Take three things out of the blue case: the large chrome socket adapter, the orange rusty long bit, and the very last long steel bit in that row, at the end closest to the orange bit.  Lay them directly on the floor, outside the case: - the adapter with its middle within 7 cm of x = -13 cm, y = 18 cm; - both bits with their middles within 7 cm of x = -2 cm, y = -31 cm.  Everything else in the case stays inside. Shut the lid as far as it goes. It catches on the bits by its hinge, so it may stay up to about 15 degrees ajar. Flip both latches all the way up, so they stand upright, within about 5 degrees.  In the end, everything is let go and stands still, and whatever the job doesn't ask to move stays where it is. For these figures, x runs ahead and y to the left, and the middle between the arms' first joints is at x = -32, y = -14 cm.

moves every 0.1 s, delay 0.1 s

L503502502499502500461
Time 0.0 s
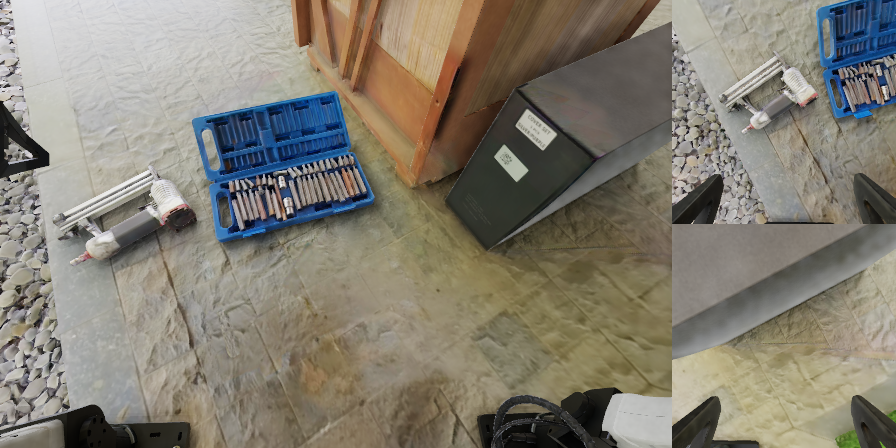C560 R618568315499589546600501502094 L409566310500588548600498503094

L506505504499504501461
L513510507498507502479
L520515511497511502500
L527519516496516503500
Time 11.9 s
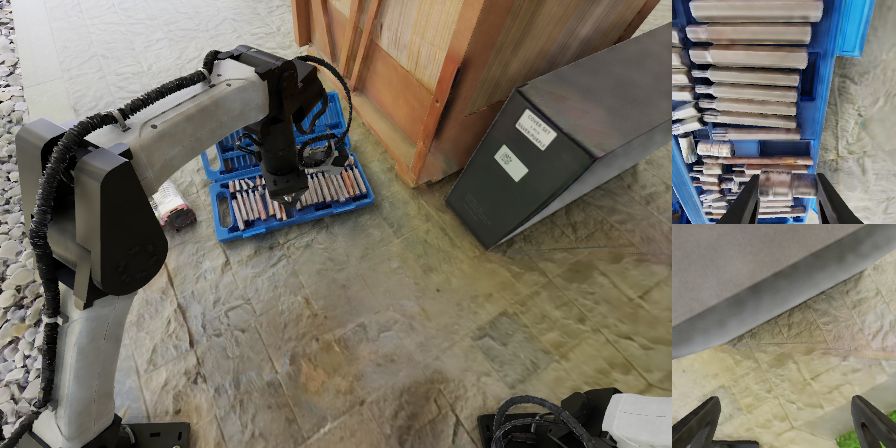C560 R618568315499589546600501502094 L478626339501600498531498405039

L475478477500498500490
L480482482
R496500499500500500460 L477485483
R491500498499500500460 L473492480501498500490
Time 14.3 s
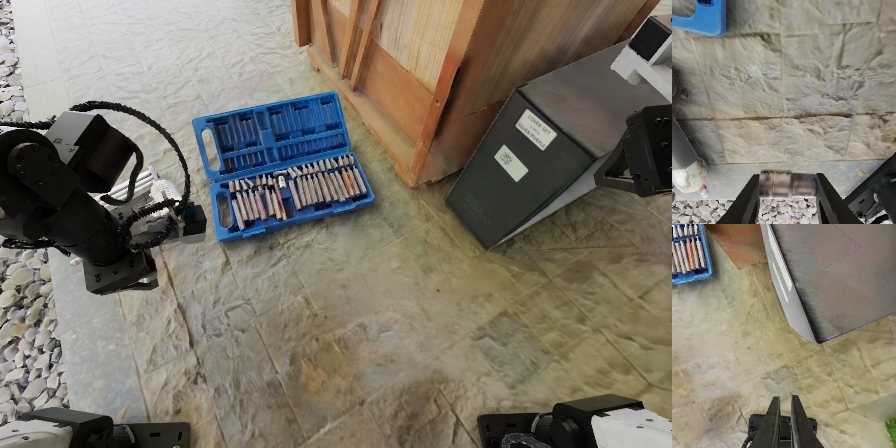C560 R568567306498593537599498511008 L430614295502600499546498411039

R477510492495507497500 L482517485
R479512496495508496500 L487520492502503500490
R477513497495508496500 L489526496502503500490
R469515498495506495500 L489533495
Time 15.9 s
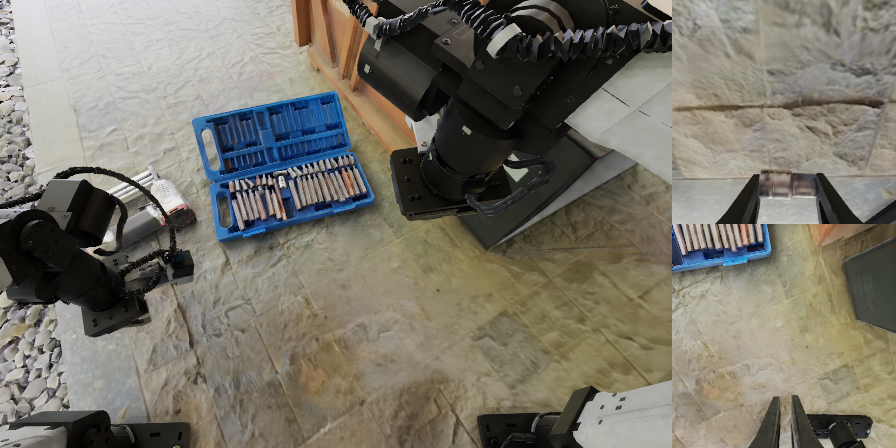C560 R526584308505597523599492512008 L423631287502600500547499412039

R475512521504500499500 L499517498
R478514524505500499500 L499516498
R480513528506499499500 L499515498
R477517534507498499500 L499516498
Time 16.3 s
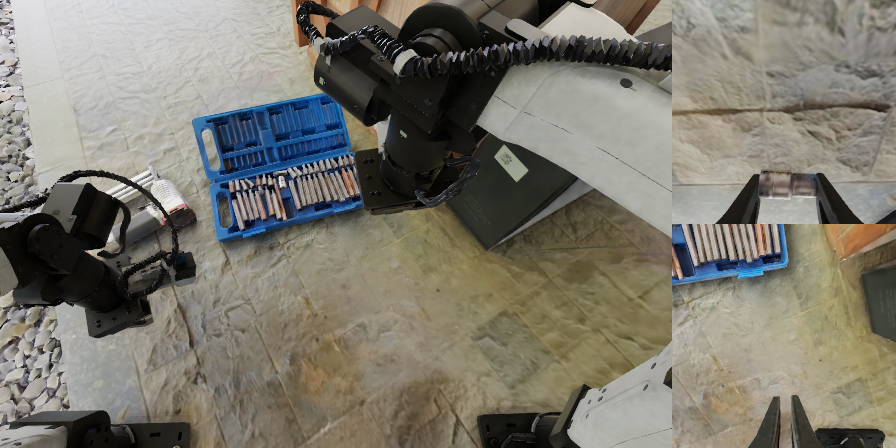C560 R518590314505597523599492513008 L423632287502600501547499412039

R482514530506498498500 L499515497
R485515532507497498500 L499514497
R487514536508496499500 L499513497
R485517541508495499500 L499513497
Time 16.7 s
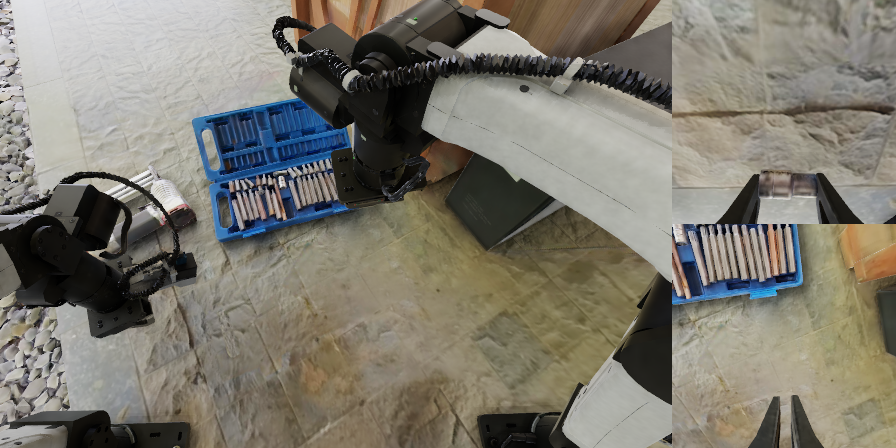C560 R511597321505597525599491515008 L423633288502600501547500412039

R489515536507496498500 L499513496497501500490
R489516538507496498500 L499513496497501500520
R489516539508496498500 L499510497498501500520
R487518544509495498500 L499506500500501500514
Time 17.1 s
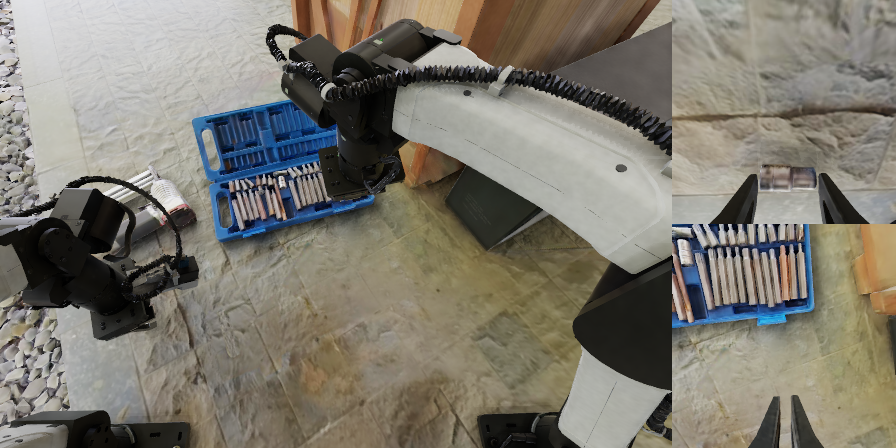C560 R507603330504596529598491518008 L422635287502600498546498411051

R491515537508496498500 L499502501
R491516537507496498500 L499497500
R489516539508496498500 L500492499
R487519545509496498500 L500488499
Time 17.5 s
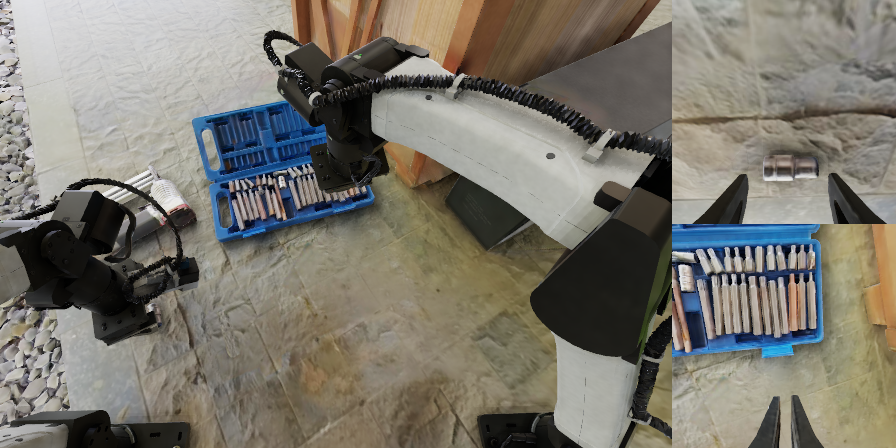C560 R504610339503595532597490521008 L422636287502600499546498411058

R492516536507497498500 L500488499
R496520534504497497500 L500474499
R499519532503497497500 L500464499
R499518531503498498500 L500461499
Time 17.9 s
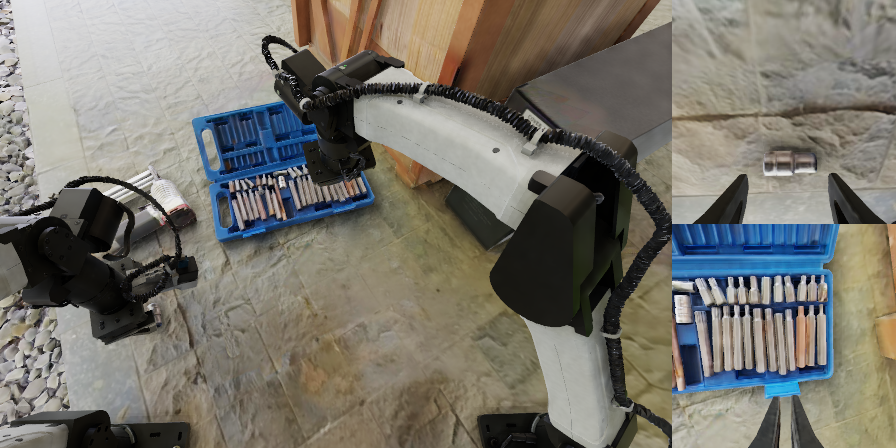C560 R500616348502594535596489524008 L422634287502600499546498411058

R503521524500498497500 L500463495
R504518519499499497500 L500469490497500500500
R503515515 L500472490497500500500
R504513510498499498500 L500474492
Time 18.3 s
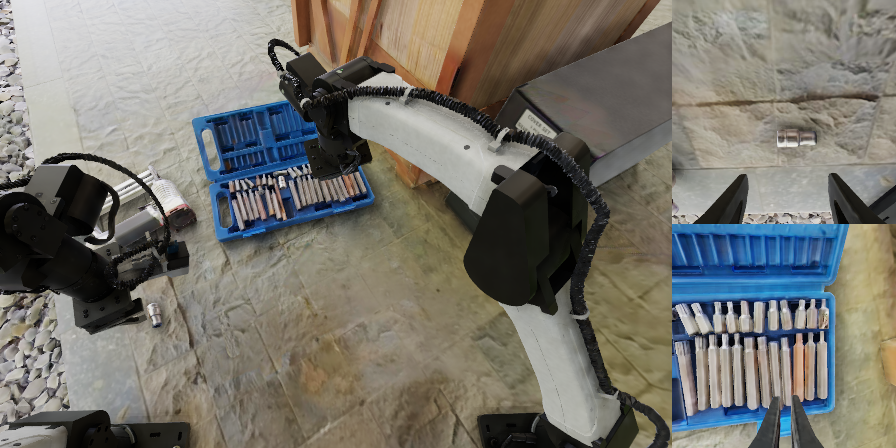C560 R501622355503593535596487524008 L422625289502600500545499411058

R504512508497499498500 L500477492
R503511507498499498500 L500480492
R505512504496499497500 L500480493
R507513501495499497500 L500480494
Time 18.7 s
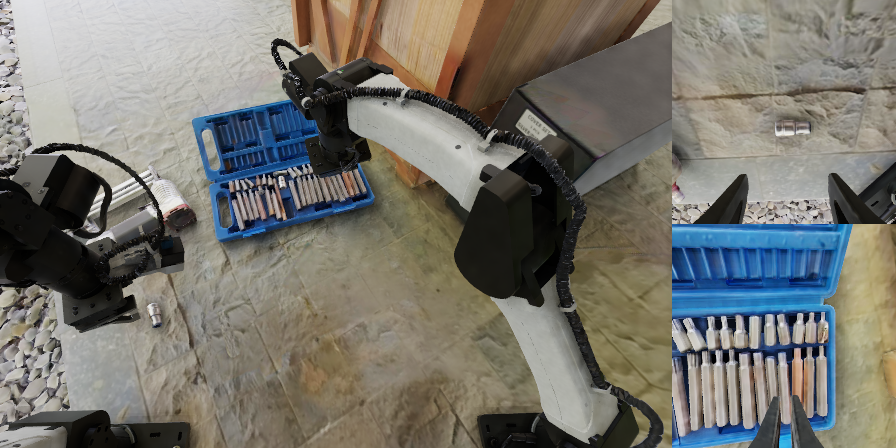C560 R501624358503593536596487524008 L422621288502600499545498411058

R507514501495499497500 L500479495
R508514500495499497500 L500480495
R507511499495499497500 L500483495
R505509498496499497500 L500486495
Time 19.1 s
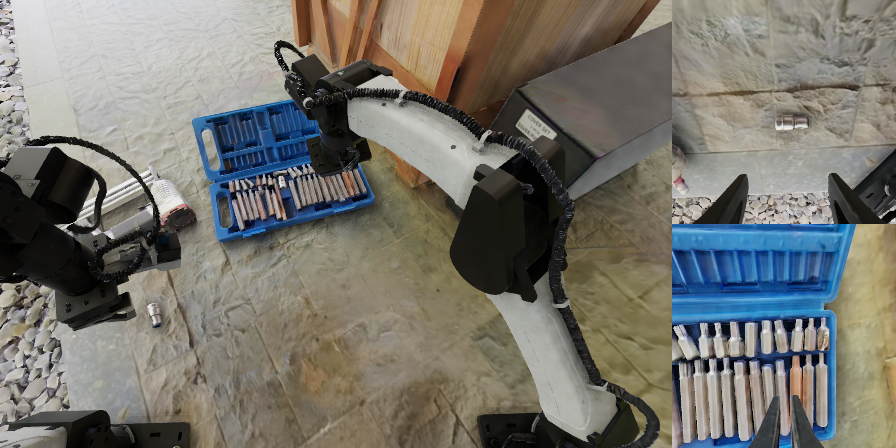C560 R501626360503594535596488524008 L422618288502600499545498411058

R505508496496499497500 L500488495
R505508496496499497500 L500489495
R505508496496499497500 L500489496
R505508496496499497500 L500490497
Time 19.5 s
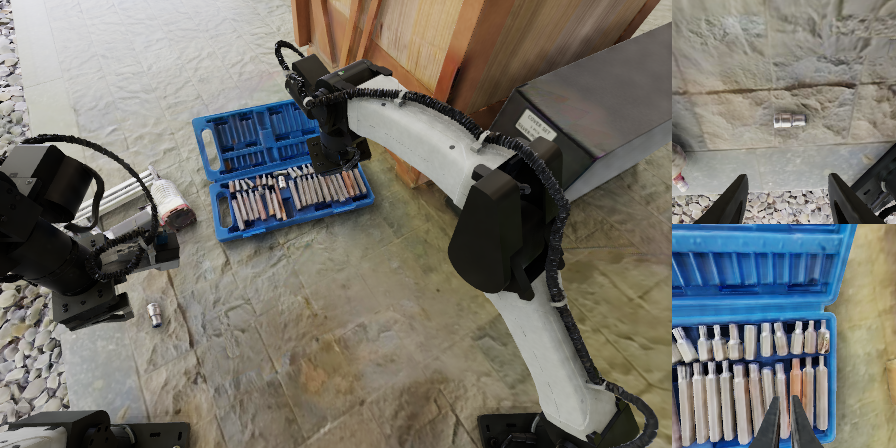C560 R501626360503594535596488524008 L422617288502600498545498411058

R505507496496499497500 L500494498
R504505497498500498500 L500498498
R503501498
hold
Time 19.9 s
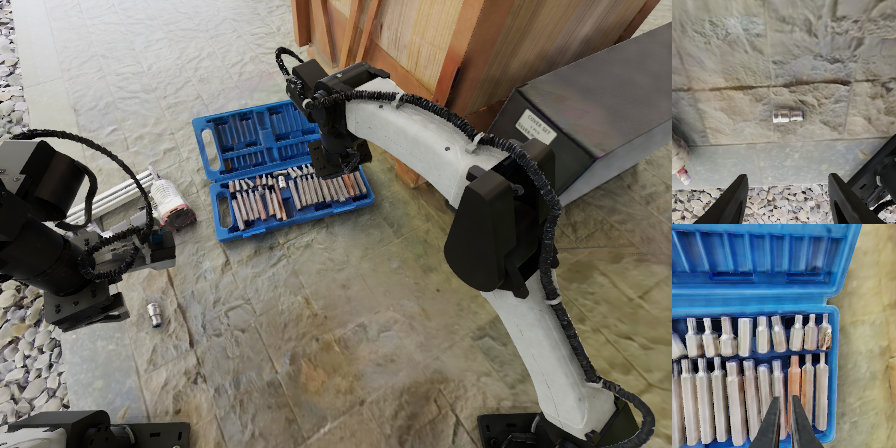C560 R502628359505595532596486525008 L422615287502600499545498411058

hold
hold
R505502500500501500500
R508503501500502500500
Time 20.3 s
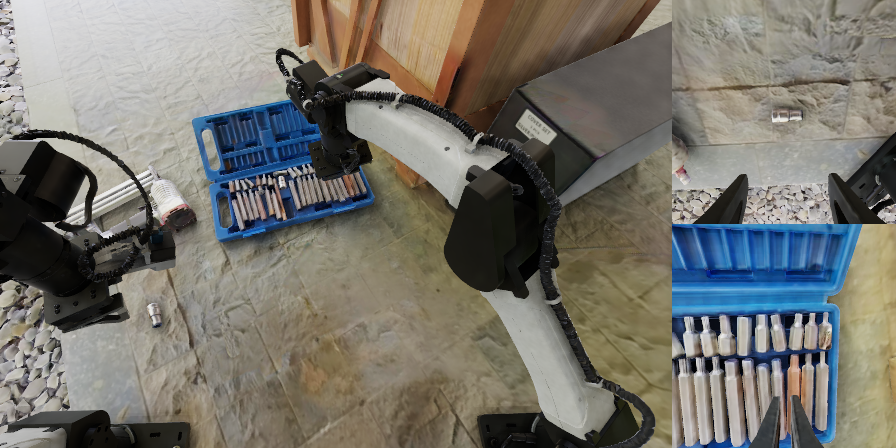C560 R502629359506595531596486526008 L422615287502600499545498411058

R506499503
R503494505503502502500
R499492506504501503500
R498494505504501503500
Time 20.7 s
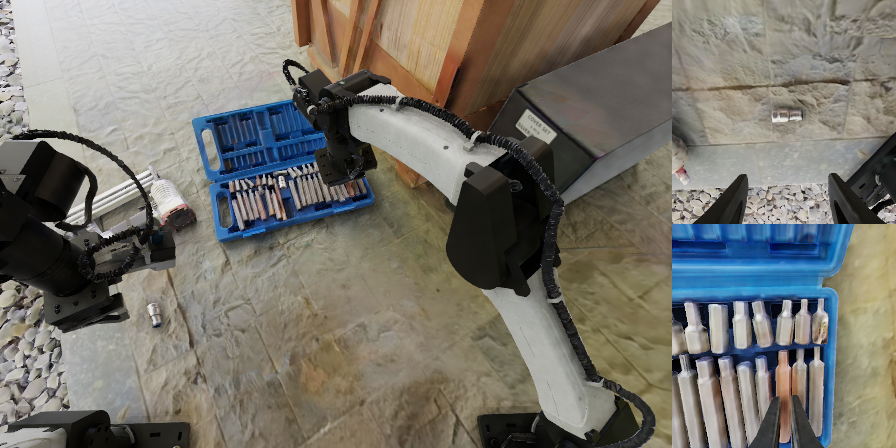C560 R505633357508596528596484525008 L422615287502600499545498411058

R499495505504501502500
R499496505504501502500
R499497505504501502500
R499498505504501502500
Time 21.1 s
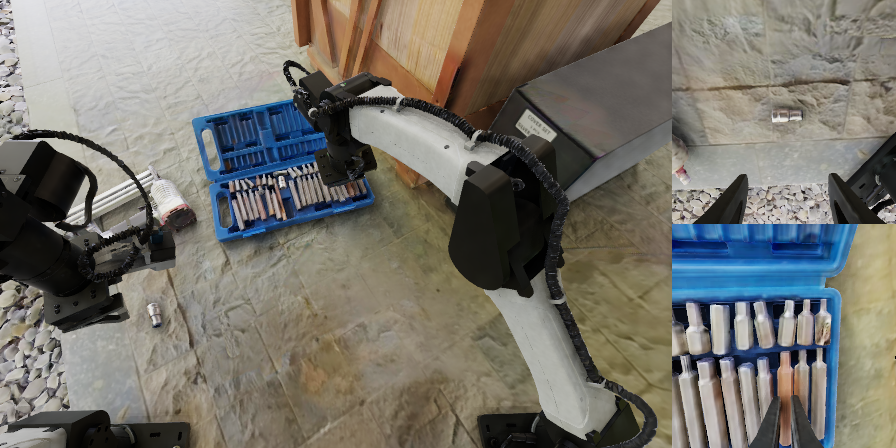C560 R505633357507596528596485525008 L422615287502600499545498411058

R499499505503501502500
R499501505503501501500
R499501505503501501500
R499501505503501501500
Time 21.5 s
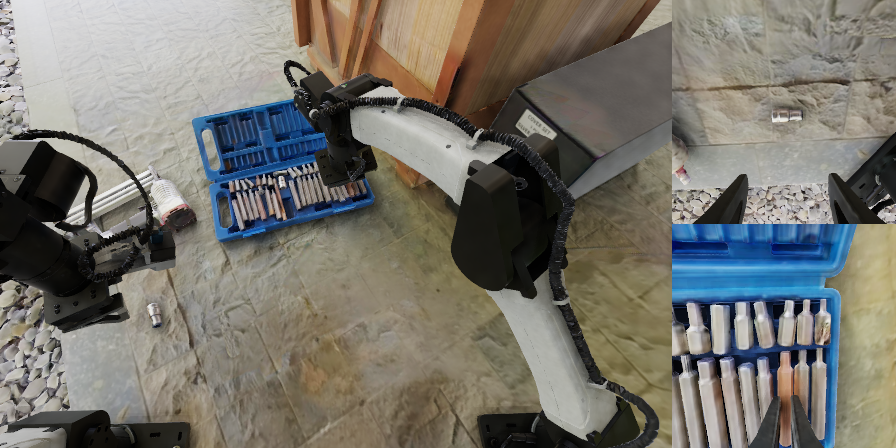C560 R505633357507595529596485525008 L422615287502600499545498411058

R499501505503501501500
R499501505503501501500
R499501505
R499501505
R499501505
R499501505
R499501505
R499503505503501501507
R499505505503501501507
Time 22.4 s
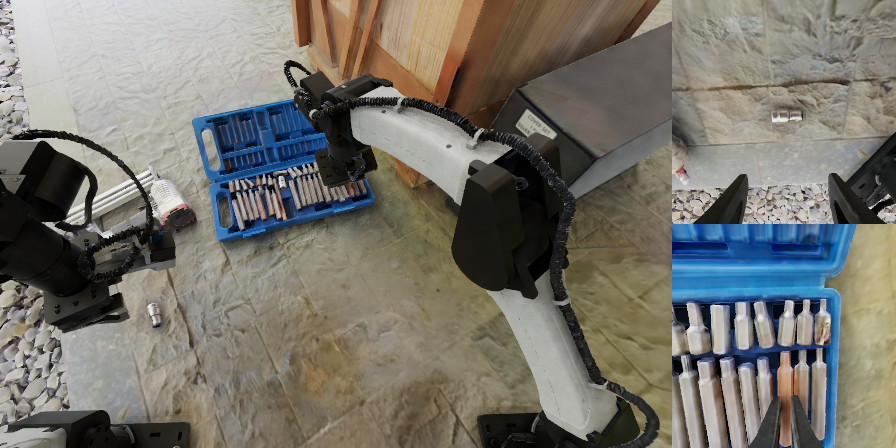C560 R505633358507595529596486525009 L422615287502600499545498411058

R498505505
R497502506503501502500
R497502506503501502500
R497502506503501502500
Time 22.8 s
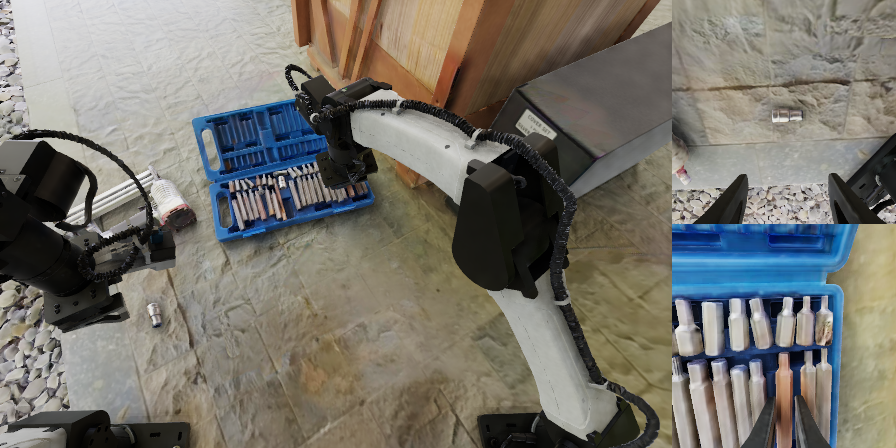C560 R506635357508596529596485525014 L422615287502600499545498411058

R496501506503501502486
R497502506503501502486
R497501506503501502491
R497502505503501502491
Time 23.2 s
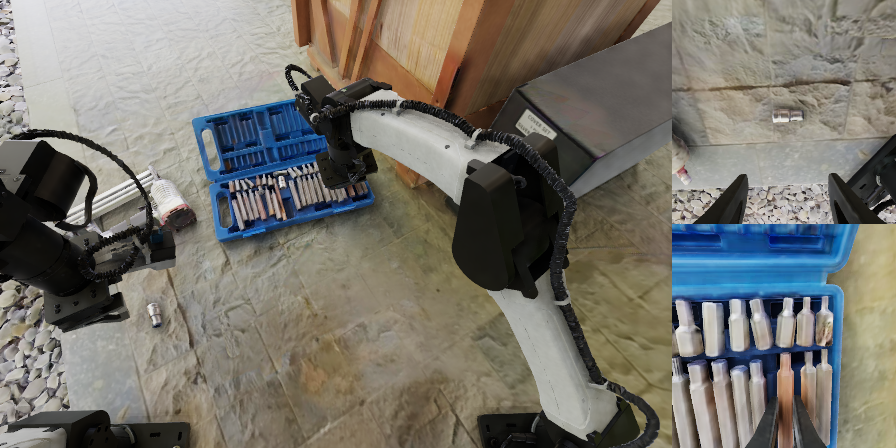C560 R506635357507595529596485525010 L422615287502600499545498411058

R497501506503501502491
R496496505503501502491
R496491505
R495485505503500501491
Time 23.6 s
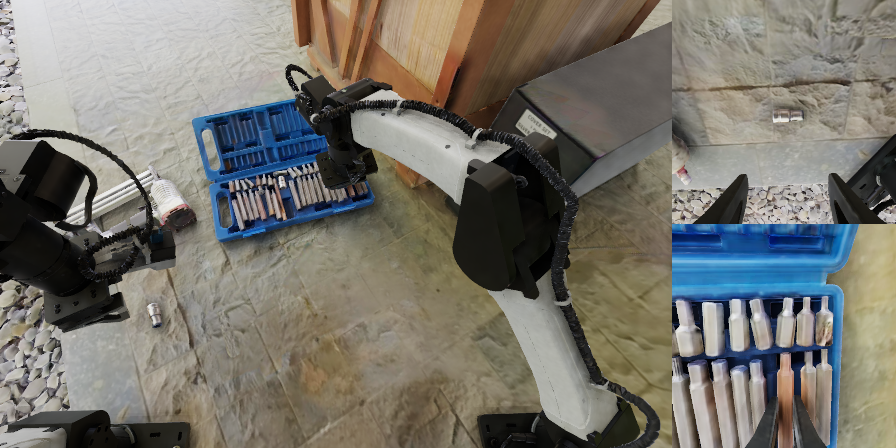C560 R506635357507595529596485525010 L422615287502600499545498411058

R494479505
R494475505
R496478502
R499489497
R500497496
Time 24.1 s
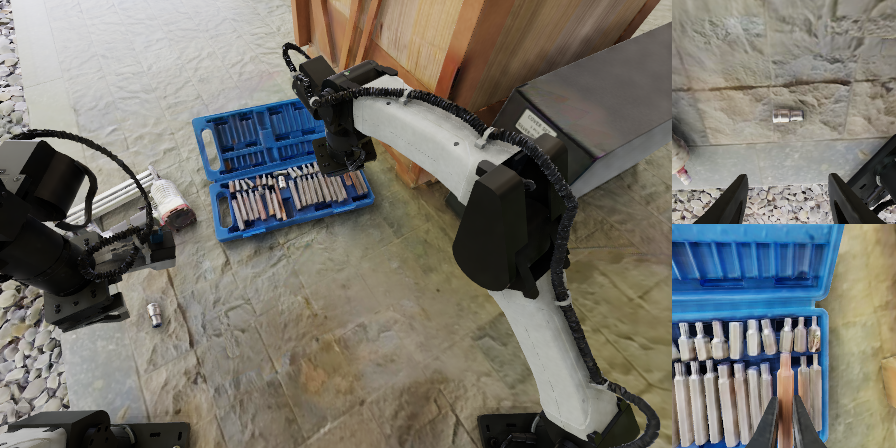C560 R504627360504594533596487524010 L422615287502600499545498411058

R500501496
R499501498
hold
R498498500
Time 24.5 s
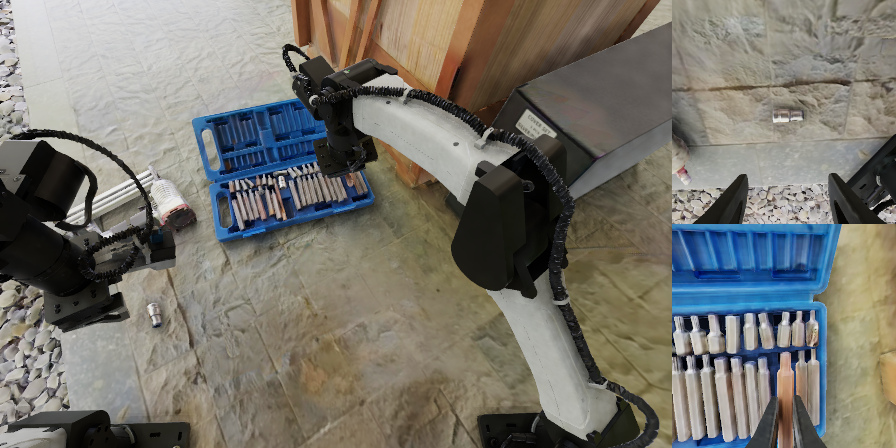C560 R504627359505595531596486524010 L422615287502600499545498411058

R499498501
hold
hold
hold
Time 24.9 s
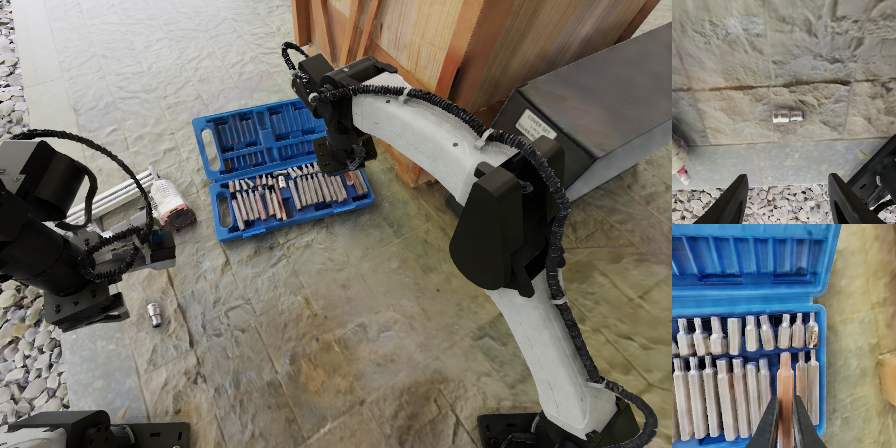C560 R504627359505595532596487524010 L422615287502600499545498411058

hold
hold
hold
hold
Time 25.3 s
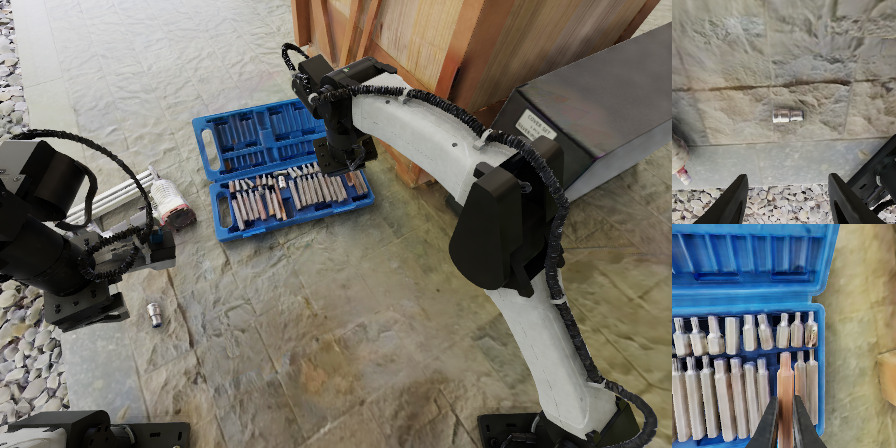C560 R504627359506595532596486524010 L422615287502600499545498411058

R503499495
R507499490
R516498478
R519483474504499504491
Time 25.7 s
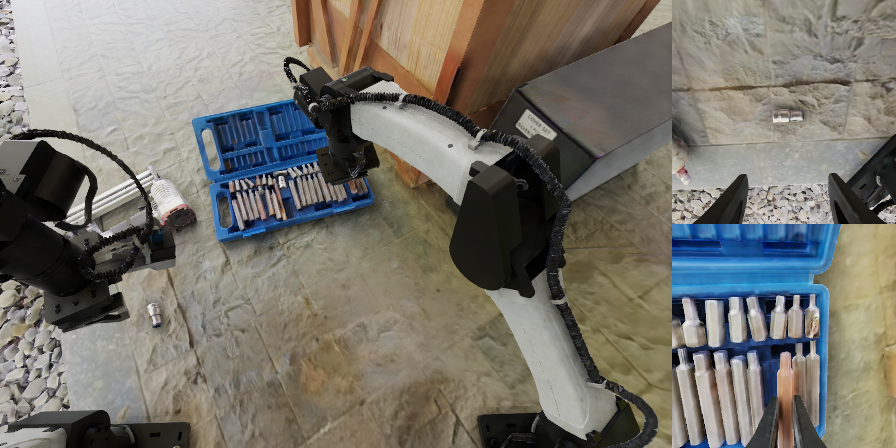C560 R507633356510596527595483525010 L422615287502600499545498411058

R523470474507499505491
R528471467504499504491
R526476471504498504491
R523479476506498505491
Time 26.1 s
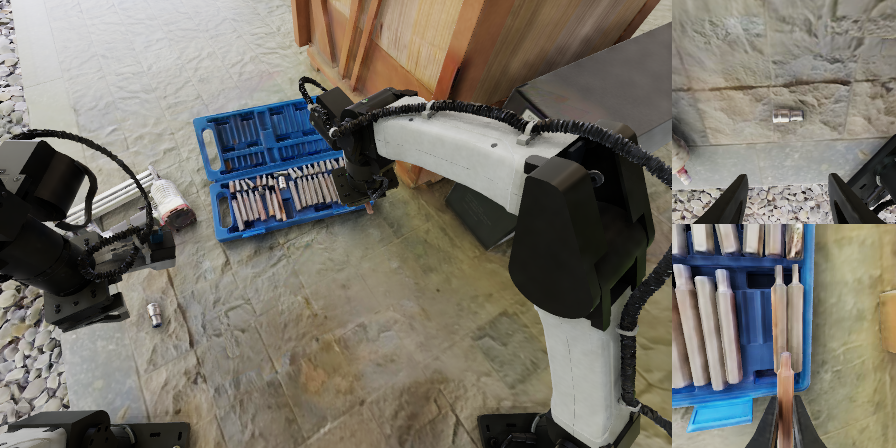C560 R515631343511596525595482526010 L422615287502600499545498411058

R522480477507498506491
R523479477508497507491
R523480477508497507491
R523481477508497507491
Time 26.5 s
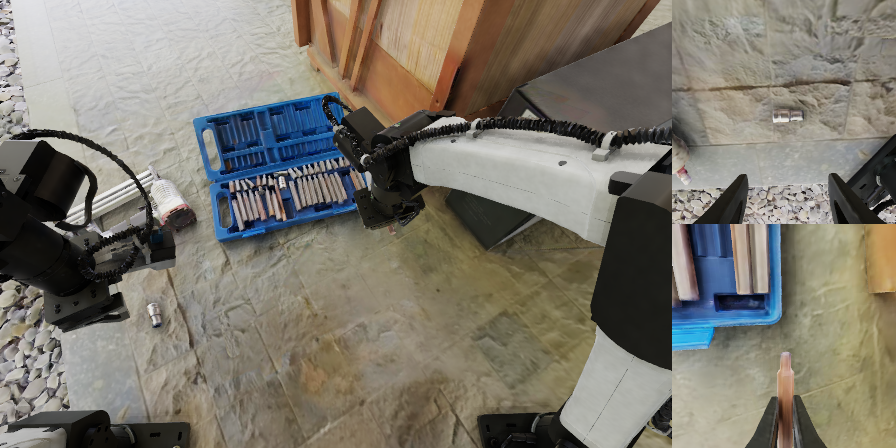C560 R524630331511596525595482526010 L422615287502600499545498411058

R519483480507497506491
R517493482506496506491
R515501484506496506491
R511511489506497506491
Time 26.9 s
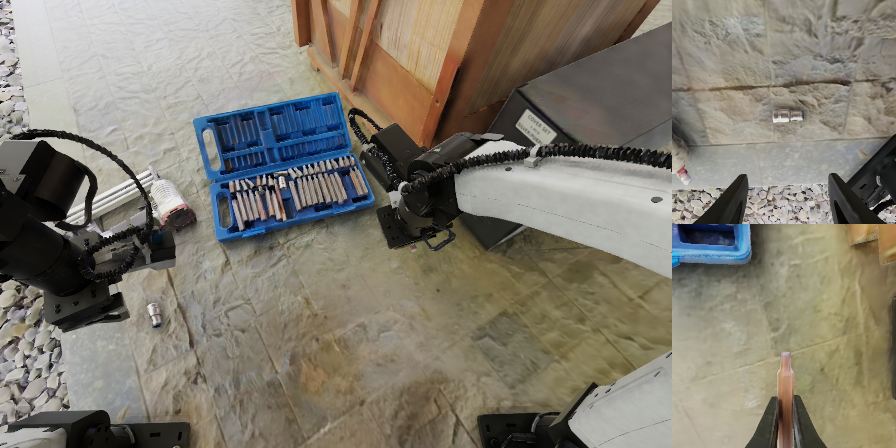C560 R532628322510596527595483526010 L422615287502600499545498411058

R504515496506497506491
R497512505507497507491
R494508509507497507491
R494506509506497506491
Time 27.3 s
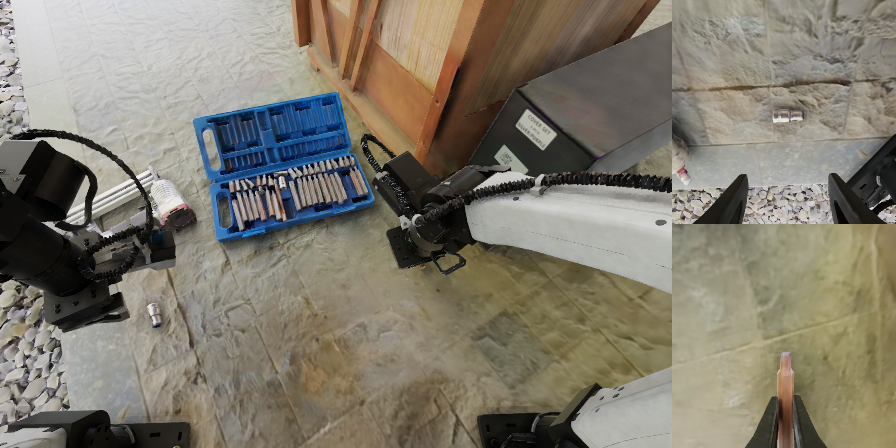C560 R536635318510596527595483527010 L422615287502600499545498411058

R495507508505498505491
R497508505503498504491
R498509503502498503491
R499508502502498503491
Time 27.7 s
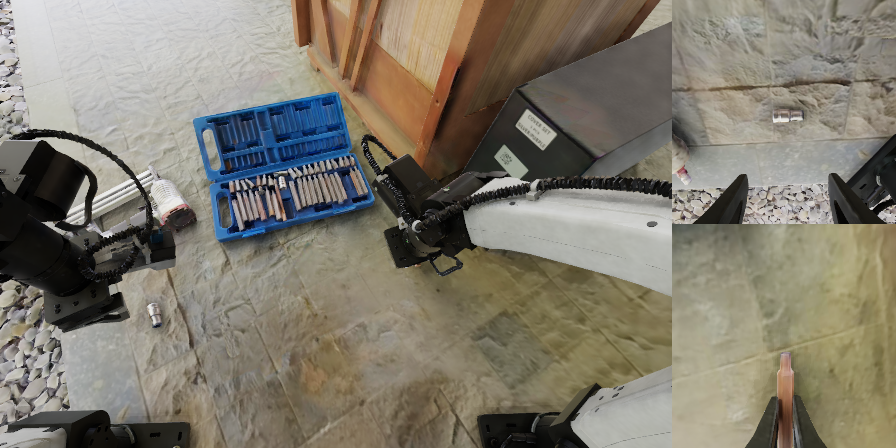C560 R535636320508595530595484527010 L422615287502600499545498411058

R500506502502498503491
R499504502501498503514
R499503502501498503510
R499503502501498503507
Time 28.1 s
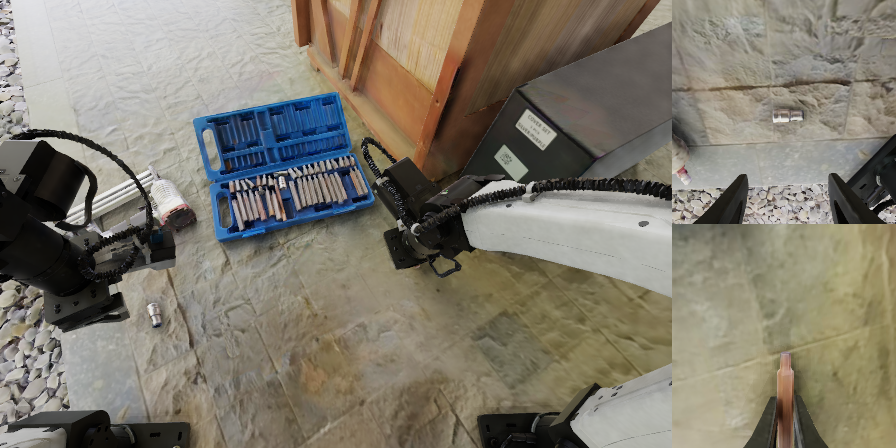C560 R535638320507595530595484527016 L422615287502600499545498411058

R499502502501498503500
R499502501501498503500
hold
R498499499
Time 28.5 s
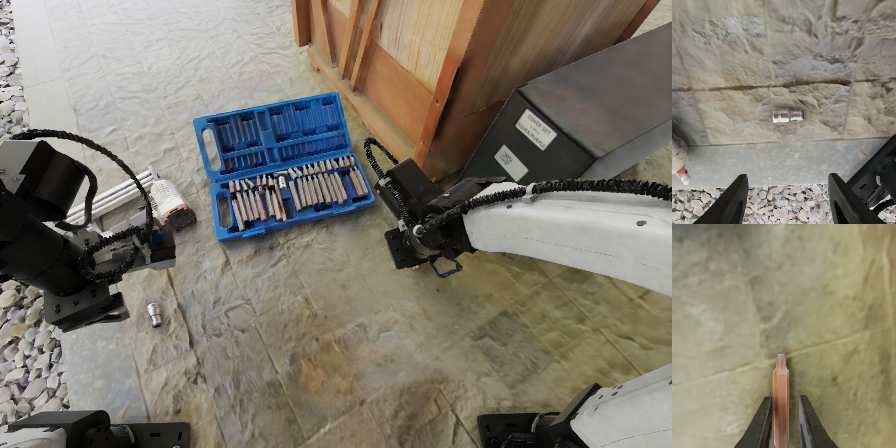C560 R535639320506595531595485527019 L422615287502600499545498411058

R498491500
R499483500
R499468501
R499453502
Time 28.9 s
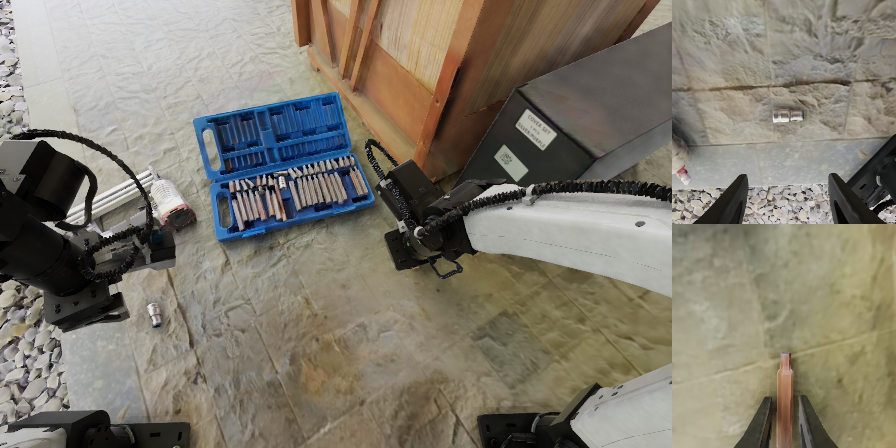C560 R534639320504595531595486529019 L422615287502600499545498411058

R493447509502500499490
R490452512502500497490
R486468516501500494495
R485483520500500491500
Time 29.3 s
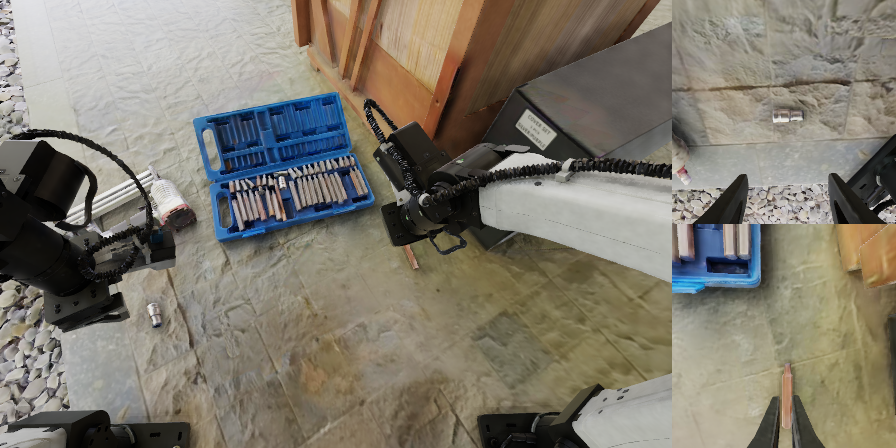C560 R530624327500593537595489528009 L422615287502600499545498411058

R485496519499500489500
R485500520500501488500
R484497523502501488500
R481493527503501488500
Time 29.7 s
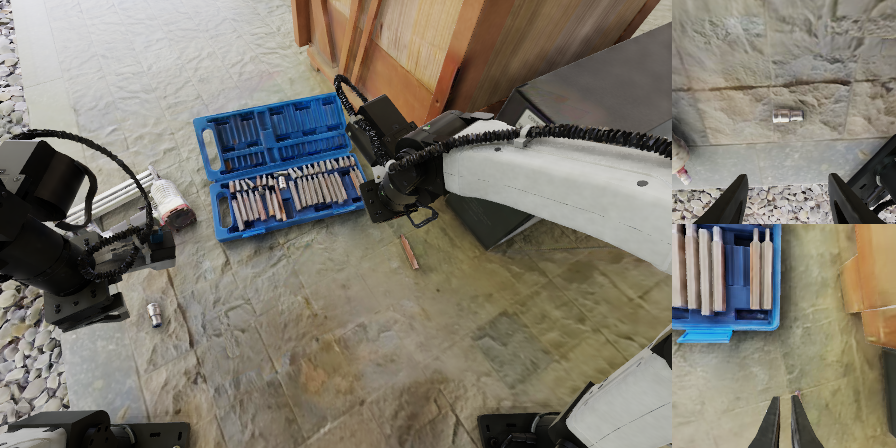C560 R522621335504592538594484529008 L422615287502600499545498411058

R488494520503501489500
R489496519502502489500
R488497520502502488500
R484497525503501488500
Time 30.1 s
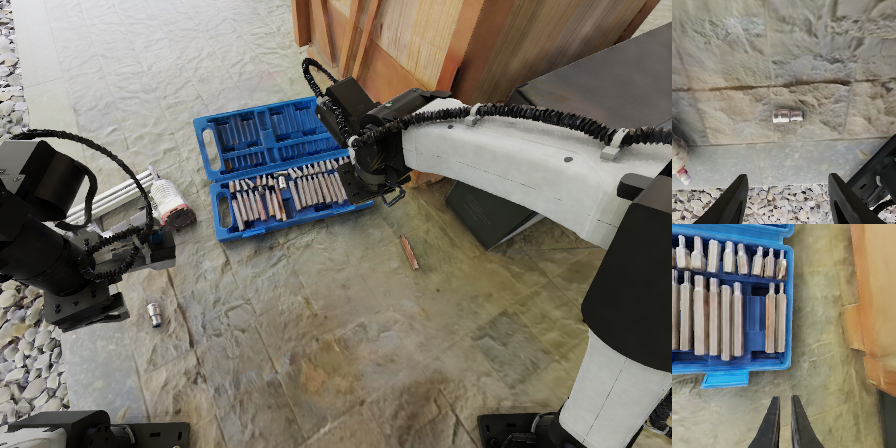C560 R514619345508590543593478529008 L422615287502600499545498411058

R487504524501502488500
R495509520499502488500
R501511514497503488500
R509515507495503489500
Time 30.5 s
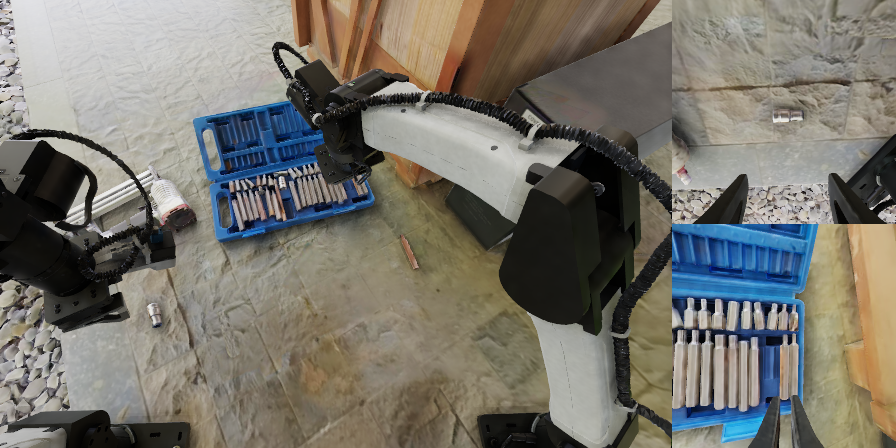C560 R506620355511588546592474528008 L422615287502600499545498411058

R513515503494503490500
R515515501494502491500
R515514503495502491500
R514513502496502492500
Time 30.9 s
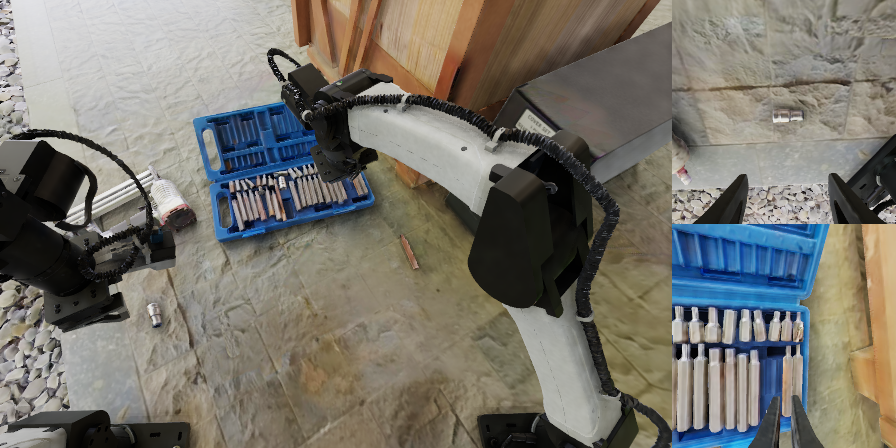C560 R506623358515589543592471528008 L422615287502600499545498411058

R511511501496502493500
R511510499496502493500
R510510500496502493500
R512511499496502493500
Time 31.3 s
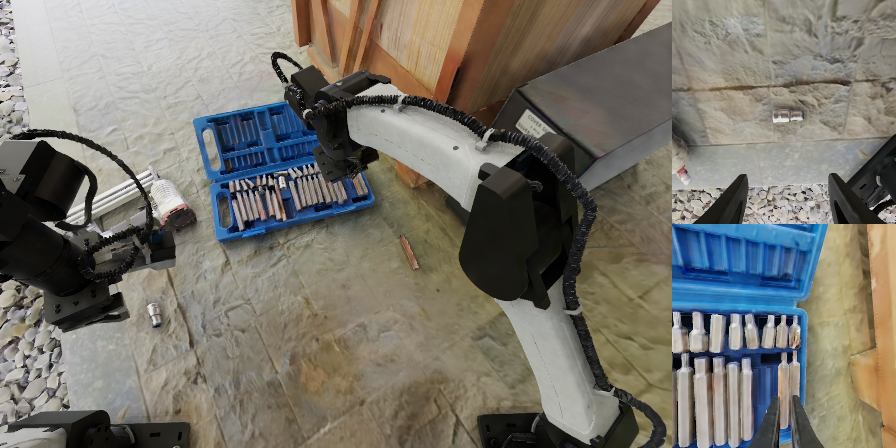C560 R507626359516589542591470528008 L422615287502600499545498411058

R512511498496502494500
R511509496496502494500
R510507496496501494500
R508506495496501494500
